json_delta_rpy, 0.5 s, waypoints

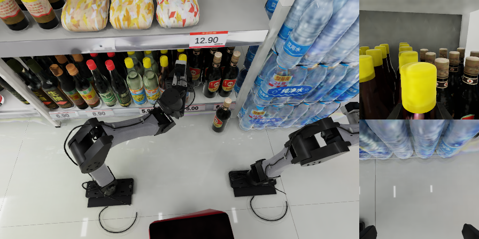R 103 -591 88, 46 1 -89, -1 -100 -2, 92. L 361 -26 218, 96 -20 19, -20 -98 0, 34. Camera -168 22 787, 47 -3 -88, -7 -100 0

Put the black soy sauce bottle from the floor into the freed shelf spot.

{"right": {"position": {"x": 0.1, "y": 0.2, "z": 0.2}}, "left": {"position": {"x": 0.3, "y": -0.6, "z": -2.9}, "rotation": {"roll": 0.5, "pitch": 0.4, "yaw": 0.1}, "grip": 0.55}}
